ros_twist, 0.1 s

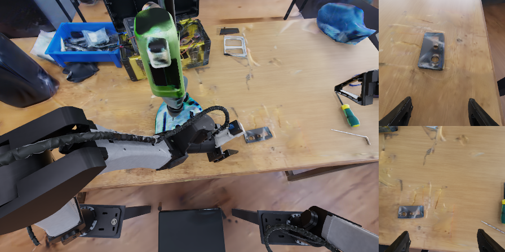R 310 -370 263, 58 16 -80, 25 -97 -1, 76. L 242 -130 47, 21 -84 -50, -97 -26 3, 64. Camera 61 -2 557, 43 2 -90, 3 -100 -1

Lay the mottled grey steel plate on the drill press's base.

right_twist: {linear: {x: 0.000, y: 0.000, z: 0.000}, angular: {x: 0.00, y: 0.00, z: 0.00}}
right_gripper: {position: 0.078}
left_twist: {linear: {x: 0.051, y: -0.090, z: -0.019}, angular: {x: -0.03, y: -0.01, z: -0.03}}
left_gripper: {position: 0.068}
